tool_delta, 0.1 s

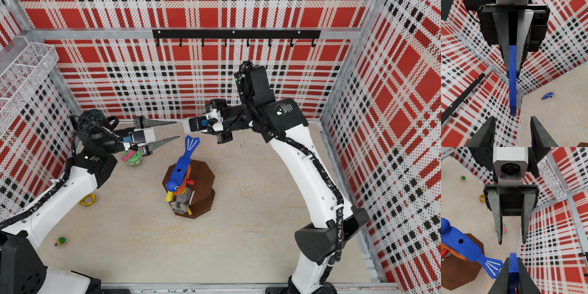R -66 454 441, -89 42 18, -18 -69 70, 7. L -120 487 458, 97 -6 21, 20 69 -70, 36. Camera 876, 0 77 64, 100 -1 0

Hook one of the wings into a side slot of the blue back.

R500500500500500500493 L496499519498501499499
